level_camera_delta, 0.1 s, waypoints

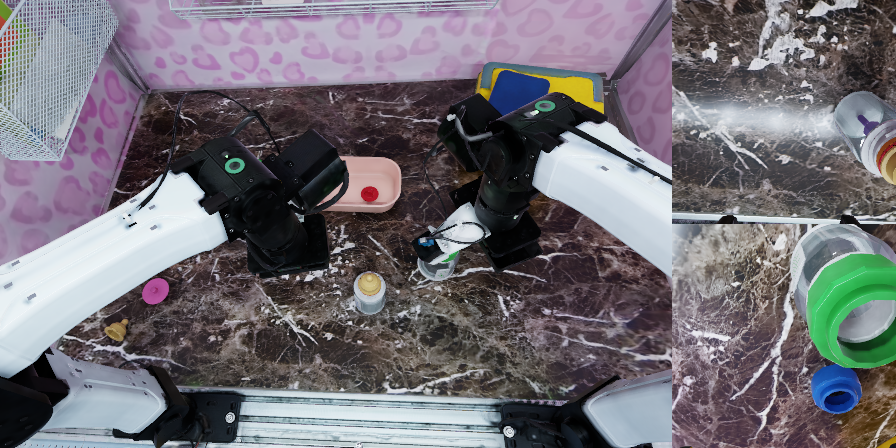R 181 544 250, 11 99 4, -36 0 93, 81. L -92 529 213, 8 99 7, 99 -9 10, 44. Camera 699, -7 88 46, 100 8 0

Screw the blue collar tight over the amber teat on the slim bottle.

R513506533502518494501 L501497505504501497501
